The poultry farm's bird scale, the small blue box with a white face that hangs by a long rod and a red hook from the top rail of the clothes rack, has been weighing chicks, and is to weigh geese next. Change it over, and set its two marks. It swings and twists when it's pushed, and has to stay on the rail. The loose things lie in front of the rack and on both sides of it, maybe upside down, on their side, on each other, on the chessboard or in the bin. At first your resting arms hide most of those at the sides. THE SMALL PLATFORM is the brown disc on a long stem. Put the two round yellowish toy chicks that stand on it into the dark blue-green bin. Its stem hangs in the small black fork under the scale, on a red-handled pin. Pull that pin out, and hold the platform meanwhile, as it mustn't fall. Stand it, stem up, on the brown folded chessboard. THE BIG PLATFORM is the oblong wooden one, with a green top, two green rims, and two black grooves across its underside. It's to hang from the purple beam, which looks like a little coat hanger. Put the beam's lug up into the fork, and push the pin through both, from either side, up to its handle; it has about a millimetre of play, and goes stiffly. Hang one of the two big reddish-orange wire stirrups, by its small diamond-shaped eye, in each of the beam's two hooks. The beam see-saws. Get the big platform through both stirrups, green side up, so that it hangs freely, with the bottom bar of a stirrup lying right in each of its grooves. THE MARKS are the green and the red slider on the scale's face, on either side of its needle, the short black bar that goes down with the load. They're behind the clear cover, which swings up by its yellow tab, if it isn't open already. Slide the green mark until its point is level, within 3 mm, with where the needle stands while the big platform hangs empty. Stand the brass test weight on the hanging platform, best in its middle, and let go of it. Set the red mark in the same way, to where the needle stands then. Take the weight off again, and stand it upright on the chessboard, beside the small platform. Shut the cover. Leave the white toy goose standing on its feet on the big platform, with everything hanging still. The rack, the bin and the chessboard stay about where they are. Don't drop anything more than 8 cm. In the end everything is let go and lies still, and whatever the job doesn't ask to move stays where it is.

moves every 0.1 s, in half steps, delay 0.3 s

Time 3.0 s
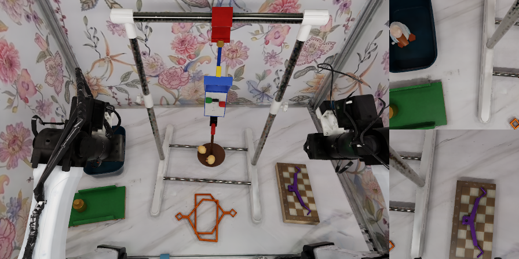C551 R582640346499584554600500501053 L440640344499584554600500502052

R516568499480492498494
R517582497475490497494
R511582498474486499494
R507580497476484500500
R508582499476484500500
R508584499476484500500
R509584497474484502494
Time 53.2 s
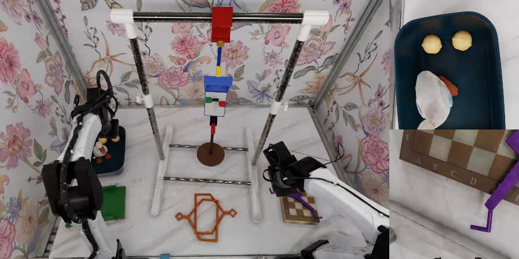C551 R570696348513591540522536409026 L412681391481589542598516510045

R478480528530472485500 L556468476522496464500
R477478530532474486500 L559468475522496462496
R477478530531476487500 L563466476522494462500
R475478529531474487500 L563468476522494462500
R475476529532474486500 L565470477522494462500
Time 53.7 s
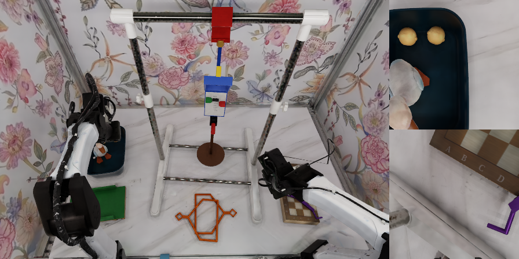C551 R566696350512584552540544420026 L420676385495587550599498514045

R475476529532472486500 L565472480519496462500
R474474531532474486500 L563472483519496462500
R474472531532474488500 L563472483519496462500
R472470529532474488500 L564474481517496461500
R471470528532474488500 L567472481517494461500
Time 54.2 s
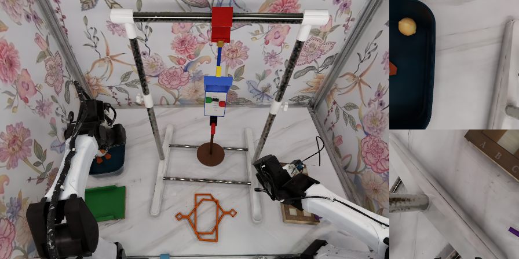C551 R562695352509576564557549434026 L429672379509582557596477518042

R468468529534472490500 L569472482519494459500
R468468529534472490500 L570474480517494461500
R469468527534474490500 L569474482516494460500
R468464529533474491500 L566472485516494460500
R466464528535474492500 L564474489516494460500
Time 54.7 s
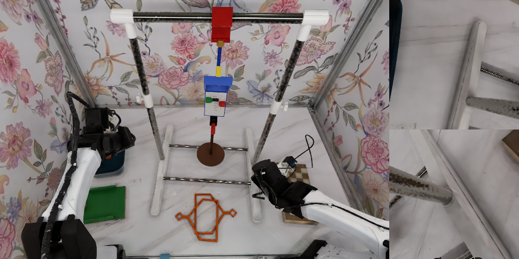C551 R557695355503568573571551451026 L440670374521575563589458520042

R466462528535472492500 L564476489515494461500
R463462525536470491500 L564476489515494461500
R460460526535470492500 L567474488515494461495
R457460524533470494500 L567472488516492460495
R455464522532470496500 L568470489514492459500
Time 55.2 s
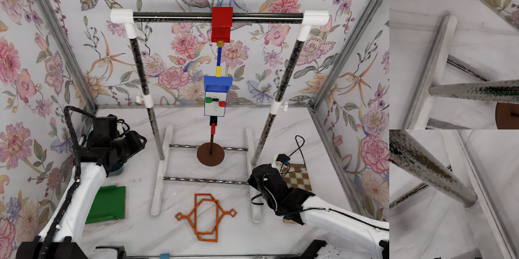C551 R554694357496558581582549469026 L451668370532566568578441522042

R455468520531468495500 L566470490514492459500
R455468520532466493500 L562470492514490459500
R453464518532466493500 L561472493515490461500
R455462520532468496500 L559470495515490461500
R457462519532468496500 L558468497515490461500
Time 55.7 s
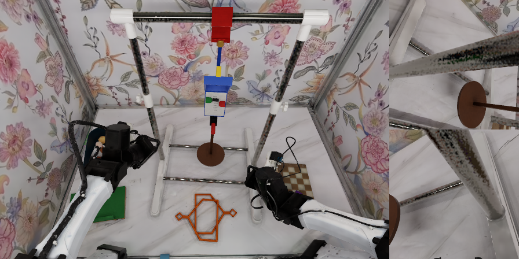C551 R549693360486548586589545489026 L465666367543556571563425521038

R459462517532468496500 L556466497515490461500
R460460519533468494500 L557464496516488460500
R459458517533466494500 L557462496517490461500
R459458517535466495500 L558460494519490459500
R461458514534468497500 L557456496519490459500
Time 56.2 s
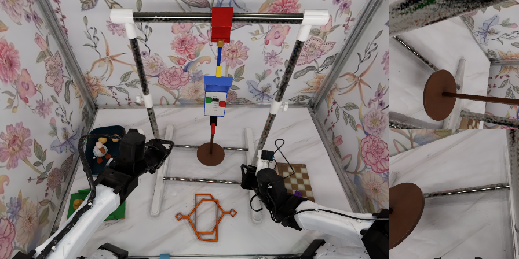C551 R543692362474541588592538510026 L478665364550545574547414521038

R462458513534468497500 L558454497520490458500
R462456513534468497500 L558452497520490458495
R461456514535466495500 L558456497519490459495
R460458511535466495500 L557454496520490460500
R460456511535468495500 L552452495520490460500
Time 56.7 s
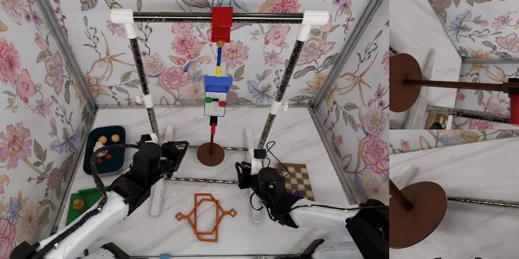C551 R538691364461533586591529530026 L491661362555530578529406516036

R467452509530474499500 L533458498517492468500
R470450508530476502500 L524460497517492473500
R472446509530478502500 L519462497515494474500
R470450511528480502500 L523468494516496477500
R476450510527482504500 L519476494513498482500
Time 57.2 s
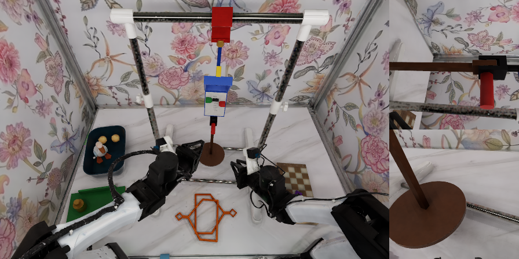C551 R533692366450528582587519546026 L503655360557514581512401509033

R474446513527480504500 L507480497509498487500
R473448515529480503500 L498484496506498487500
R468448514530478502500 L498488496504500491500
R470450511528478502500 L499492494503500492500
R472448509529478501500 L500494493505502493500
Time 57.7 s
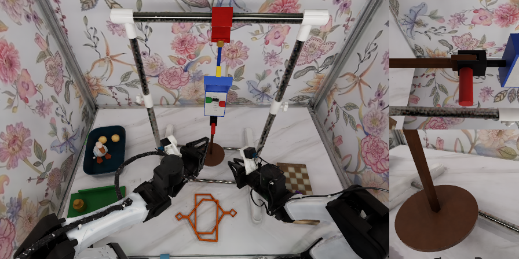C551 R531691367443525578582513555026 L507652360555505583504400503033

R472448512530478502500 L499496494503502495500
R473452511528480502500 L501498496
R480456508524486504500 L500496497
R485454504520490506500 L500496497
R488454506519492508500
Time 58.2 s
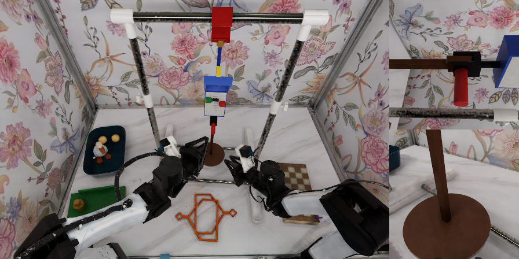C551 R527690368437522574577506564026 L507651360555503583502400502033

R490456508519494508500
R490456508517494507500
R493462507514496507500
R495474504511498505500
R499484502507500505500
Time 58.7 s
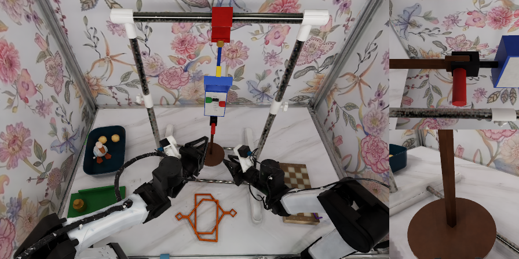C551 R526689368433521572574503568026 L507651360555502583501400502033

R500494500
hold
R501506498
R501508498
R501508498
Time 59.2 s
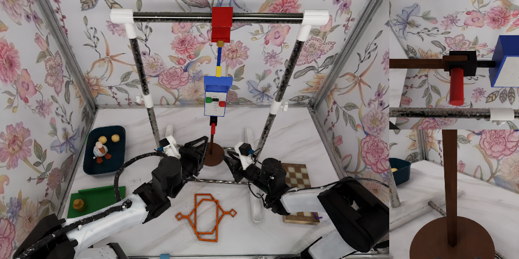C551 R525683369431513572572501569026 L507650360555501583500400501033

R501508498
R501506498
R501504498
R501504498
R501504498
R501504498
R501504498
R501504498
R501504498
R501504498
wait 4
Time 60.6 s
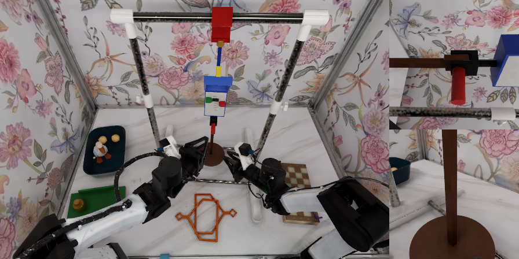C551 R525684369432513572572501569026 L507651360555502583501400502033

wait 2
R486500512 L511498520500504500500
R474502523500504500500 L521494539500506500500
R457502541500506500500 L532492556500508500500
R450494551503508500500 L537482562502508497500
R453490550504510501500 L537476552505508496500
R472490537503508502500 L526474533506506495500
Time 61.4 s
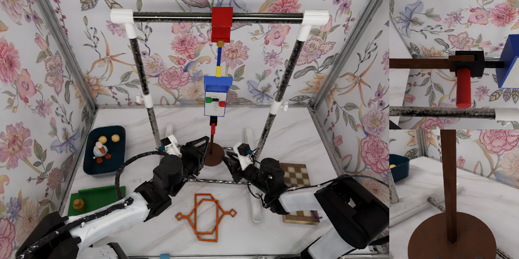C551 R523686370432515572573501569026 L508652362557504582502400503033

R478494531502508501500 L522472528507504493500
R482496529502506501500 L518474527507502493500
R478494531 L519474533506500495500
R478496528 L517474529506500495500
R480496525 L511474522506500495500
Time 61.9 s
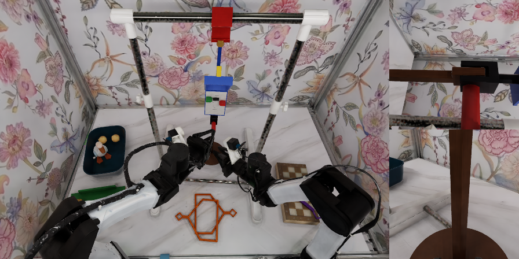C551 R517686377434515574575501566026 L513653369560505580503400504033

R480494522 L507478517506498495500
R481494521 L504480515506498495500
R480494522 L504480515506498495500
R483494517 L504480515506498495500
R485494514 L504480515506498495500
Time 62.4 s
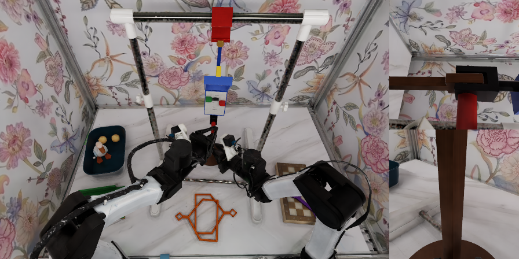C551 R514687380435515575575501566026 L515652371560505580503400504033

R489494509 L502482514505498496500
R492494509 L500486507
R492494509 L499490504
R492494509
R493494507
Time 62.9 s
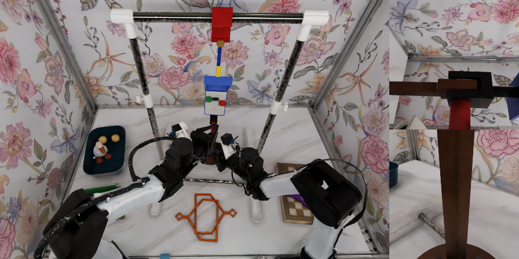C551 R512687382435515575576501566026 L515650373560502580501400502033

R495496504
hold
hold
R500500500500500500474 L500502500499500502467
R500500500500500500474 L500502500499500502467
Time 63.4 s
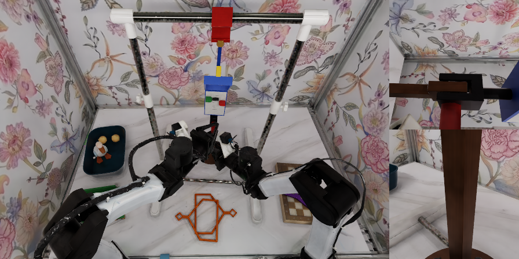C551 R511686383435514575576501565026 L515649373560501580500400501033

R500500500500500500490 L500502500500500500487
R502500501500500500489 L498500499500500500488
R502500501500500500489 L498500499500500500488
hold
hold
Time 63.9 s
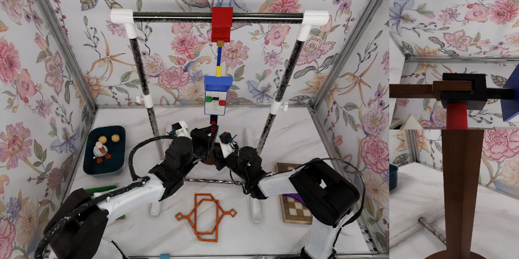C551 R511686383435514575576501565012 L515650373560502580500400502013

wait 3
L499502492
L497500483
L497502476
L497502469
L495502462
L498502457
R505500503 L498502447
R505500503 L496502443
R505500503 L496502443
R503496502 L497506459
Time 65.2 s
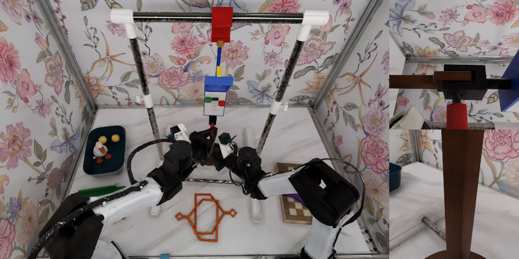C551 R510686382434514574575500567012 L514650370559501581500400501013

R502490501 L495514469
R500488500 L495518472495498504490
R500488500 L496518471495500504490
R500488500 L497514469
R500488500 L495514472
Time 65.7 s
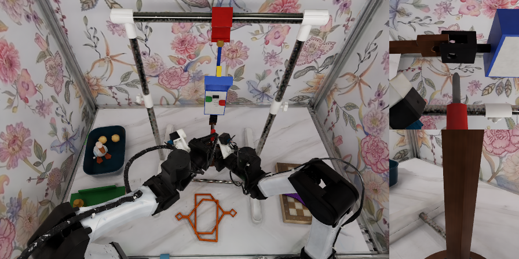C551 R511688382435516574576501566012 L514647362560499580499400500013

R498490499 L495516472
R498492499 L497518473
R498494499 L498516479
L497516483
L496516488
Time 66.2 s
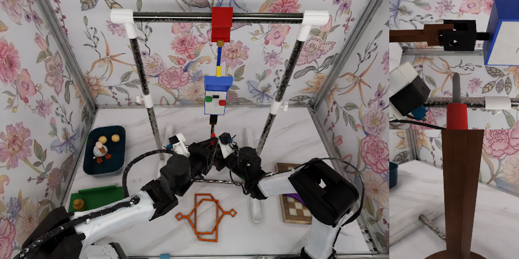C551 R511687383435515575576501565012 L514647359560499580499400500013

L498516489
L498516489
L498516489
L500514490
L499508494
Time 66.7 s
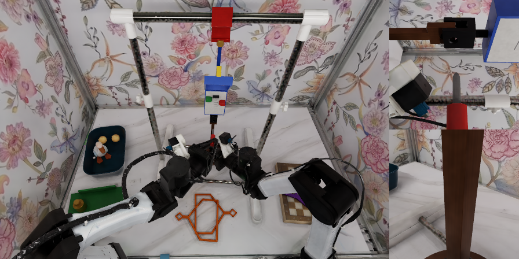C551 R511686383435514575576501565012 L514647357559499580499400500013

L500504497
hold
hold
hold
R500514500
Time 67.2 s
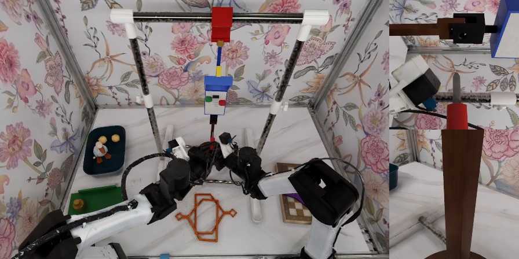C551 R511686383435514575576501565012 L514649356560502580501400501013

R500530500
R500544493
R502560487
R505550457
R508528432497502500490
R503508439
R520484450497504508490
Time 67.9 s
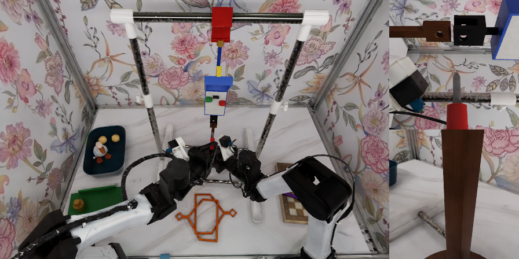C551 R511690382435514575576501565012 L514649356560502580500400502013

R544462468494508515490
R568462469489512516490
R575470472483512517490
R575484472480508515490
R573500468475506512490
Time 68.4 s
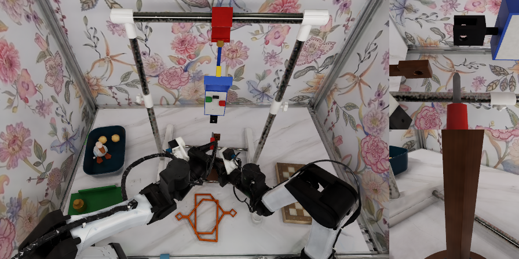C551 R515694370435517574576505565012 L514649356560502580500400502013

R568506465475502512490
R565508462475498512490
R566508461478496511490
R565510460479494510490
R563512459480492508490
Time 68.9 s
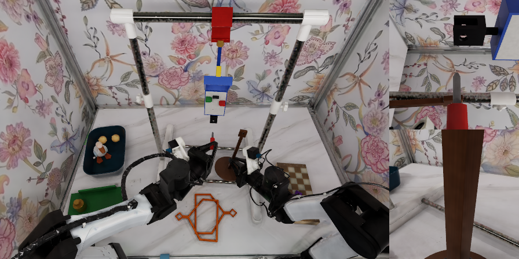C551 R531686366440514578580518558012 L514649356560502580500400502013

R561512457482490509490
R561516457483488507490
R560518456484488506490
R557524460489488502490
R557528464491488499490
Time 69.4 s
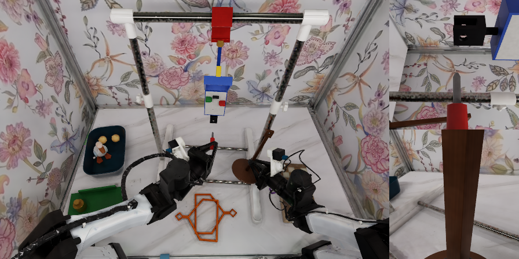C551 R548681361441512580579527555012 L514649356560502580500400502013

R556538476496492492490
R554540486499494487490
R551542497504494483490
R553538505508494481490
R552530512512494479490
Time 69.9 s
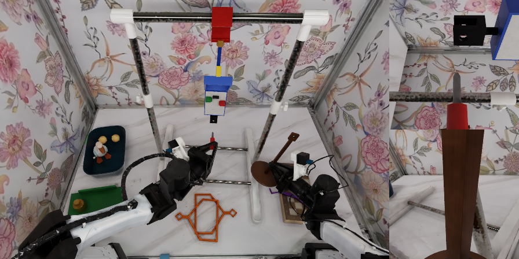C551 R565681358443511582581528552012 L514649356560502580500400502013

R553518515515492479490
R554508520519490477490
R559500527520488478490
R561498528520486478490
R558502526519486479490
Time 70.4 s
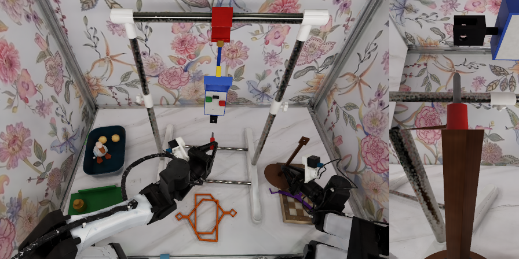C551 R577689360448516584585522548012 L514649356560502580500400502013

R548516519515484481490
R535528512512484486490
R520530506507486490490
R504530501505488493490
R495528497505490496490
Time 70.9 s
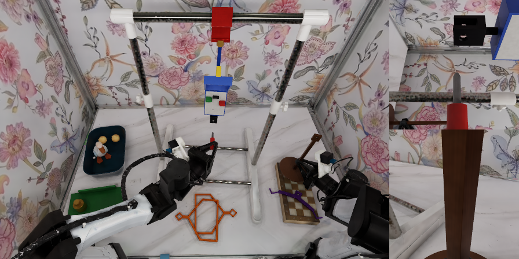C551 R594691367449513585586506550012 L514649356560502580500400502013

R492530497504490498490
R493530495501492498490
R495526494500494500490
R493524493
R493528493
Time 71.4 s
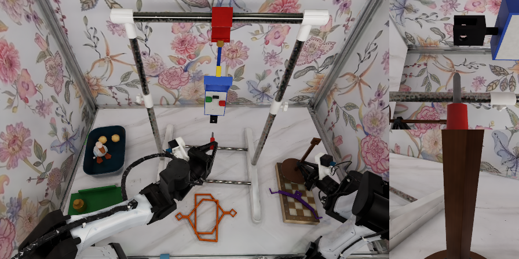C551 R596696368447513584585502553012 L514649356560502580500400502013

R491530492496494502490
R491528492496494502490
R491522489496494502490
R491518489495494504490
R491516489495496504490
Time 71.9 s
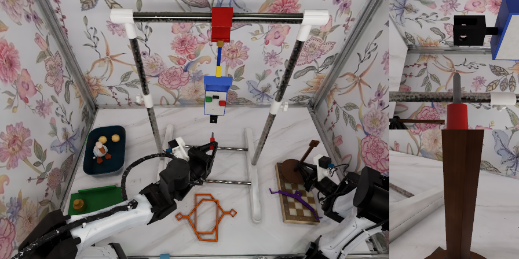C551 R596699369447512584585500553012 L514649356560502580500400502013

R491516489494496505490
R491518489494496505490
R491518492494496505490
R493512493495496504490
R496506495
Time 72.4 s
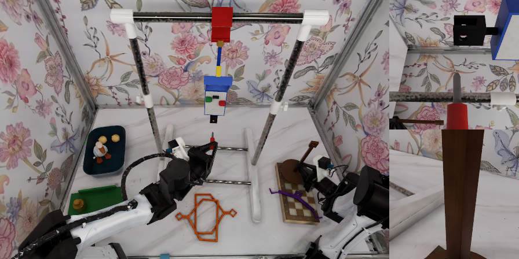C551 R596700368447512584584499554012 L514649356560502580500400502013

R498502496
hold
hold
hold
R500502500499500502523
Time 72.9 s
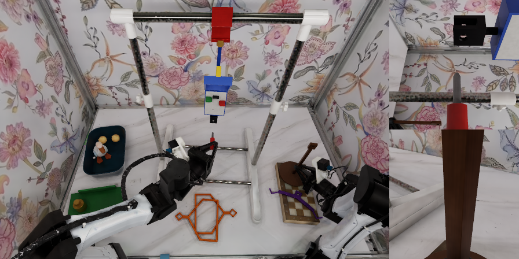C551 R595701367445513582583501556012 L514649356560502580500400502013

R500502500499502502523
R500502500499502502519
hold
hold
hold
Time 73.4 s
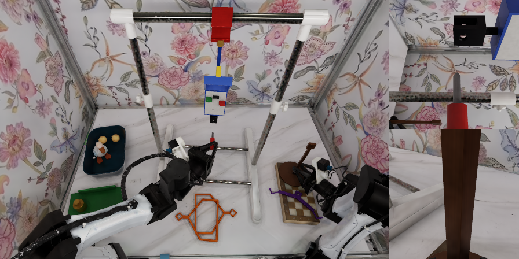C551 R595701367444513582583501556033 L514649356560502580500400502013

R514494483
R527488465
R536484445497504498500
R532482432495502497500
R513498436486502495500
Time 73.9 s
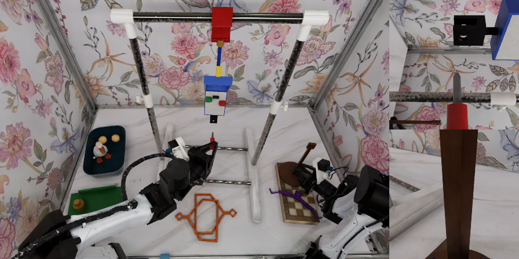C551 R597701366446513583584502555034 L514649356560502580500400502013

R495516441478504497500
R485526451473506496500
R488528455473508493500
R496528456471510489500
R499530456469510488500
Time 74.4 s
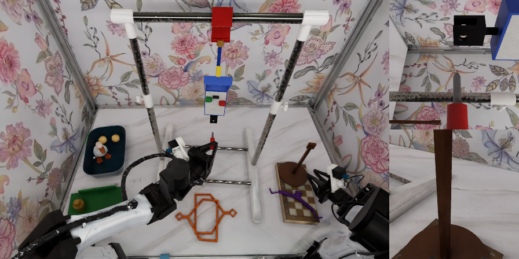C551 R604697356453518587588498548034 L514649356560502580500400502013

R501524457469508486500
R504518456471506482500
R504514456470500479500
R502514452469498481500
R498510450469492481500
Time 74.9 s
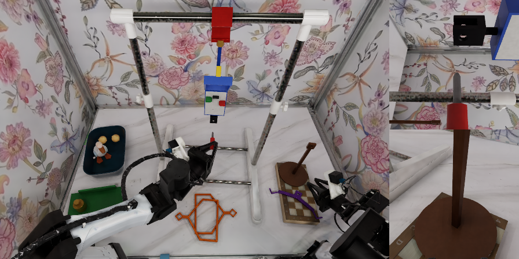C551 R604699349461534586591497542034 L514649356560502580500400502013

R496508446471488482500
R494502445471482485500
R493498444472480488500
R488494443472474491496
R482492441473472496495
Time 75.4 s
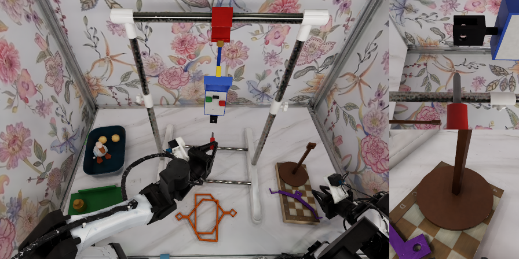C551 R607700341467551579590492543034 L514649356560502580500400502013

R479494454480476501500
R476492457483476503500
R477488460487478505500
R484484464487478505500
R485484470488482506500
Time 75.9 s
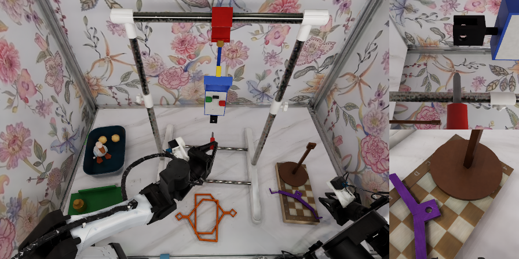C551 R609699334465563569585491552030 L514649356560502580500400502013

R481482467489478509500
R481478460486476512500
R481480467489480512500
R478482475493486510500
R474486482496490509500
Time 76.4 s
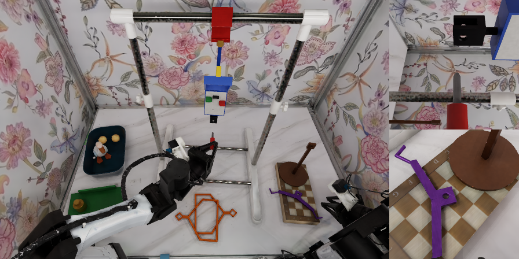C551 R609698330458567561579494561030 L514649356560502580500400502013

R479486485496494509500
R481486489496494509500
R482486490496496509500
R486488493497496508500
R487492494497498508500
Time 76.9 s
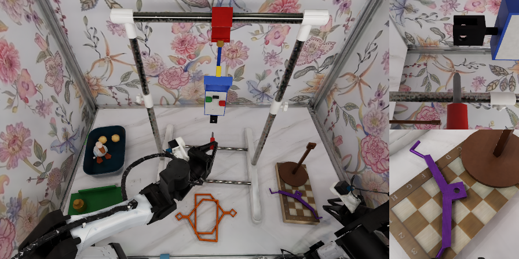C551 R608697327453568556575497566030 L514649356560502580500400502013

R491496496
R495498497
hold
hold
hold
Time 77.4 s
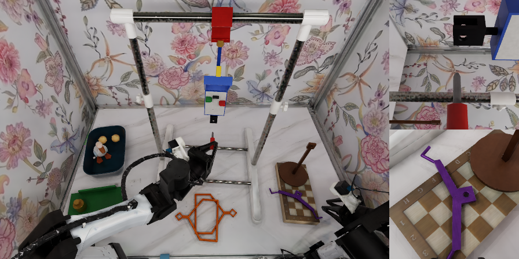C551 R606696325450567555574500567030 L514649356560502580500400502013

hold
R495516511
R488534521
R482550529
R478556531
R487550532503506500500
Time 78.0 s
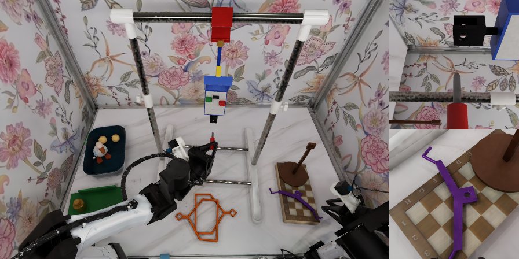C551 R606696326450567554574501567030 L514649356560502580500400502013

R494542533506508499500
R497532529506508499500
R498526523507508500500
R499522519506506502500
R498520513506506502500
